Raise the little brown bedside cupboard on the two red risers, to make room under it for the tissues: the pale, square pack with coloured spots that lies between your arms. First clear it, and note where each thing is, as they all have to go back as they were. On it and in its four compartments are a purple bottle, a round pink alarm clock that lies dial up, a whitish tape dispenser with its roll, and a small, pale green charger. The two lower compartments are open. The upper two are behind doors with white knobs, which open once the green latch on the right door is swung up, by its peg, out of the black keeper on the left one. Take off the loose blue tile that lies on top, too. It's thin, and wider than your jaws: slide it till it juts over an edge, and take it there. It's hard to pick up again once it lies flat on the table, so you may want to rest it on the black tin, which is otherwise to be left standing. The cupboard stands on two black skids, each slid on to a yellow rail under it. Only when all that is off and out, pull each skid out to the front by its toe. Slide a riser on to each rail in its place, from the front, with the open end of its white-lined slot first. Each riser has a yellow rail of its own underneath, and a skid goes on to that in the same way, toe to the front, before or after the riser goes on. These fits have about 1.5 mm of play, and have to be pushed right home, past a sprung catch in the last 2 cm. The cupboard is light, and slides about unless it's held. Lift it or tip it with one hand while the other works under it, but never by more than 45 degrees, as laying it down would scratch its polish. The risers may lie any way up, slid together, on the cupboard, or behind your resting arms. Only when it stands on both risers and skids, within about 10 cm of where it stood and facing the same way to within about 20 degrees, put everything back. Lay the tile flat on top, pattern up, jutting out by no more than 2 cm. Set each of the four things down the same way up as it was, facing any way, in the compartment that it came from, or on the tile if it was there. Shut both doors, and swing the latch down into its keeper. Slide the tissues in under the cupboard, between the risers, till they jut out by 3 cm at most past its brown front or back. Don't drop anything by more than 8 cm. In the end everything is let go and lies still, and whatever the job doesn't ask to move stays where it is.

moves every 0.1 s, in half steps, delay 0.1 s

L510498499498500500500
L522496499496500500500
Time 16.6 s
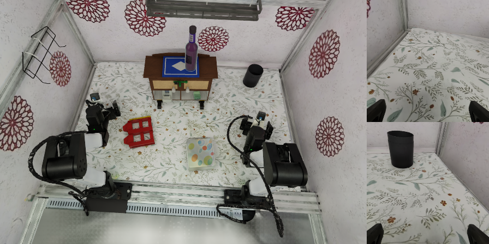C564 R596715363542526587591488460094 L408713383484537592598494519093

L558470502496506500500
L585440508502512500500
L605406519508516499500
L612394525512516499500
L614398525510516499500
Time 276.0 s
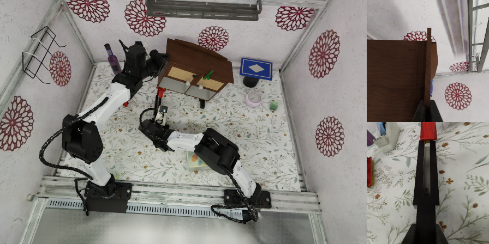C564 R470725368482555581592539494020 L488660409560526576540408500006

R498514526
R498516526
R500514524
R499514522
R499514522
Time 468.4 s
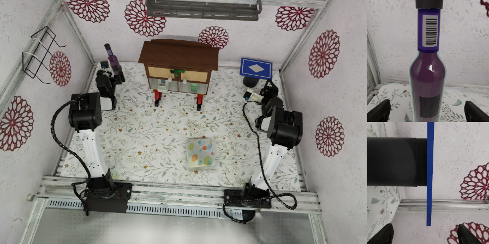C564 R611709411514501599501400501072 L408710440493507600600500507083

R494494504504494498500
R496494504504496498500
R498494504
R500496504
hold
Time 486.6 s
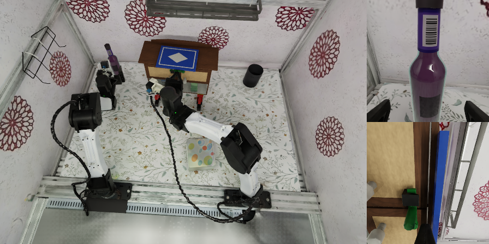C564 R497667393513501599499400501000 L408710440493507599600500507083

R508470475504502506500
R511468479504502506500
R511470479504502506500
R511470479504502506500
R511470479504502506500
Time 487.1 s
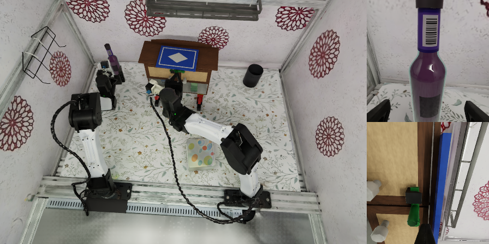C564 R497667391513501599498400501000 L408710440493507599600500507083

R507472484504502506500
R503482490
R502498496
R500506500
R498508502
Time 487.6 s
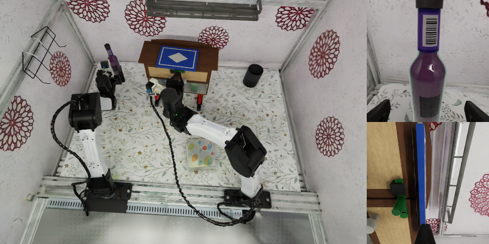C564 R498662389514499599501400499000 L408710440493507599600500507083

R498504502
R498504502
R498504502
R498504502
R498504502
R498504502
R498504502
R498504502
R498504500
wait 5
R498502506
R497502510
R495502520
R496502528
R496496534
R502492534
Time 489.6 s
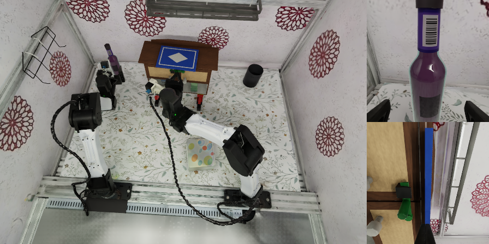C564 R497664390514499599500400499000 L408710440493507599600500507083

R506488536
R506492534
R504494534
R504498534
R504498530
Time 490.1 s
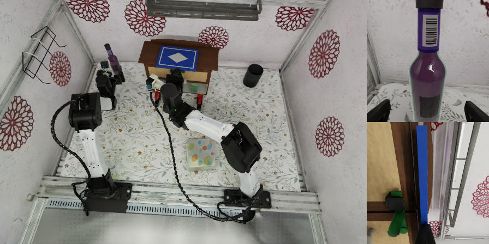C564 R498663395514499599502400498000 L408710440493507599600500507083

R504498528
R503500522
R503500518
R503500516
R505500514
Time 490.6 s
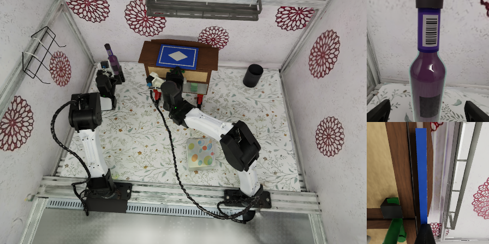C564 R498663397513499599502400498000 L408710440493507599600500507083

R505498514
R505500512
R502500500
R499502488
R498500472
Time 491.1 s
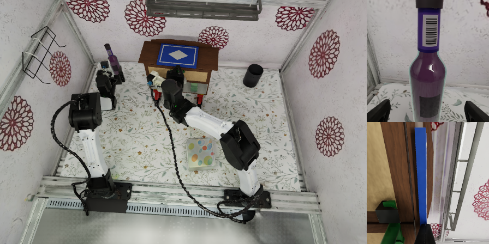C564 R498663399513499599502400499000 L408710440493507599600500507083

R498500462500502498500
R499498458
R499486454
R503472458504502504500
R507464459506502506500
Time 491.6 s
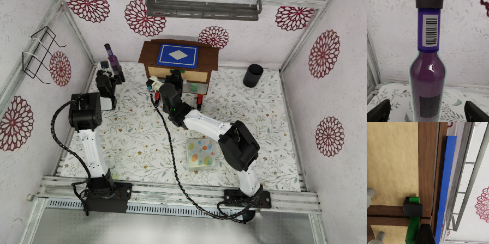C564 R497668396513502599498400502000 L408710440493507599600500507083

R507462461507502508500
R505468460506502506500
R501470460506500506500
R504472466506500506500
R506468472506502506500
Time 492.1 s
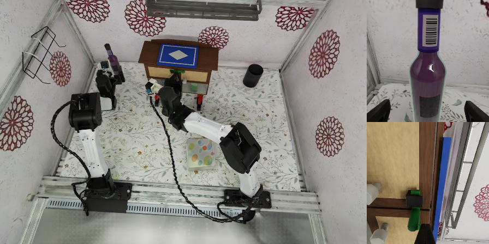C564 R496667393513502599497400502000 L408710440493507599600500507083

R508464475507502508500
R508464475507502508500
R506464476507502508500
R506464476507500508500
R507468480507500508500
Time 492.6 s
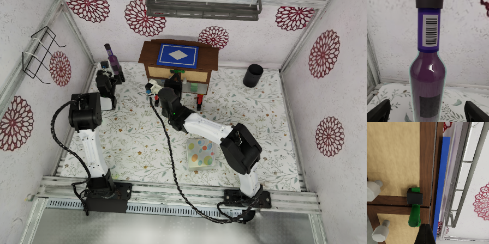C564 R497666391513501599498400502000 L408710440493507599600500507083

R505480490504500506500
R504496498
R500508502
R498510502
R498508502
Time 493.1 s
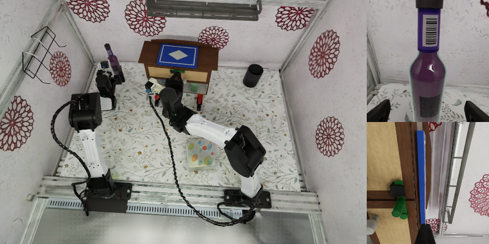C564 R498662389514499599501400499000 L408710440493507599600500507083

R498508502
R498508502
R498508502
R498506502
R498506502
R498506502
R498506502
R498506502
R498504502
R498504502
R498504502
R498504502
R498504502
R498504502
R509524485491504509540 L499502508
R522542468481506519540 L499504514
R545558423468510536540 L498510532498500500500
R566552381461514549531 L497518546494500500500
R584530350458516563523 L495524552494500500500
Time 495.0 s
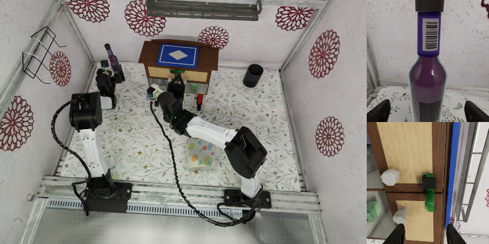C564 R500673384515512598509401511055 L408710442493506600600500507083

R594522338457520573508 L497526552494500498500
R598538337453522575500 L499522542
R594560338449522576500 L500516534496500500500
R590570338447522574500 L499512520
R588566338447522574500 L501510512
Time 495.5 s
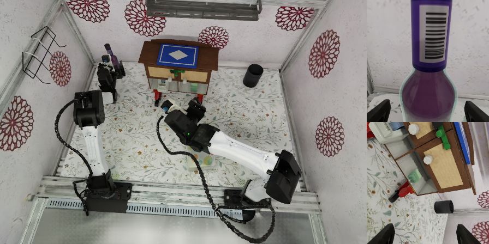C564 R513676355509541591554421531070 L407711451493507600600500507083

R590558340447522574500 L500512506
R590552342449524574500 L502510506
R582556348450528569500 L500510504
R573560355454532567500 L500510506
R546582371456542557500 L500508504
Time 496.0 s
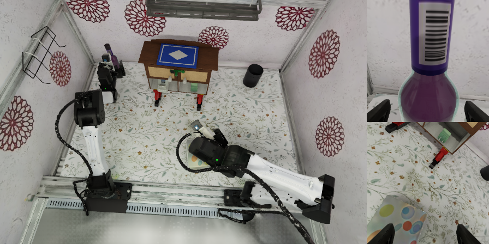C564 R527685325490565575585467540070 L407712452493507600600500507083

R523600386455552551500 L500506502
R497622400456562537500
R486636411456570527500
R490616433467558510500
R497588452478542501500
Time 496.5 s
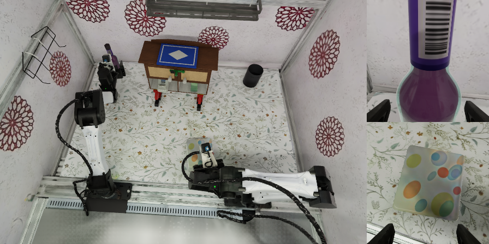C564 R526707303490581558598497521070 L407713452493508599600500507083

R502538474490526505500
R507512488496514504500
R514500497500508502500
R516498501
R518496501
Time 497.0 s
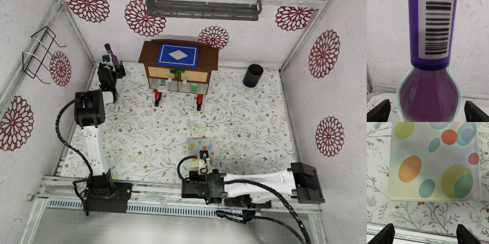C564 R524716298495585552600502506070 L407713452493508599600500507083

R518496501502500494500
R518496501502498494500
R516496501502498494500
R512496501502498494500
R508498501
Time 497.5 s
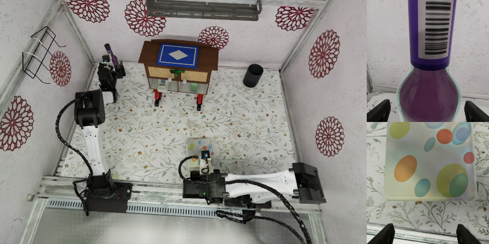C564 R525716298496585552600501505070 L407713452493508599600500507083

R504498502
hold
hold
R496498502
R496498502
R496498502
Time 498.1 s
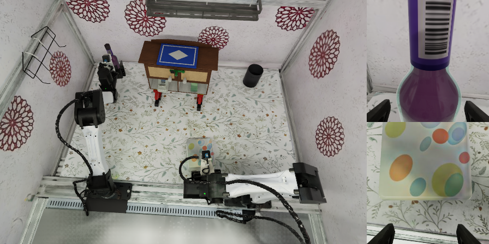C564 R526716298498585552600499506070 L407713452493508599600500507083

R496498502
R496498502
R496498502
hold
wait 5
L500498500500500500460
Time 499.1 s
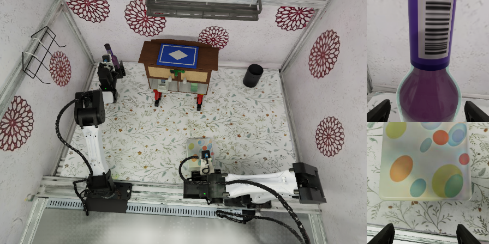C564 R526716298498585553600499506070 L407713452493508599600500507083

L500498500500500500460
L500498500500500500474
L500498500500500500487
L500498500500500500487
L500498500500500500487
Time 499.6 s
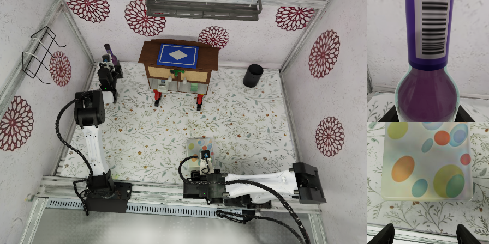C564 R526715298497585553600499506070 L407713452493508599600500507053

L500496500
L500490500498500498490
L502470500
L502448500
L500434500
L498420498502500500490
L498420500506500500490
L500422500512500501490
L500422502514500501490
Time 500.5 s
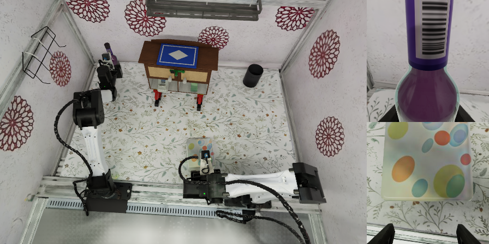C564 R526715298497585553600499506070 L407713451493514599600500507053

L498422502516500501490
L498420502516500501490
L500420502516500501490
L500422502516500501490
L498430502516500501490
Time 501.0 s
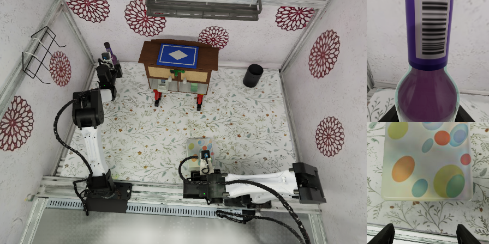C564 R526715298497585553600499506070 L407711451493515599600500507053

L498450504514500501490
L500474504508500499490
L500496502
L500504500
L500506500
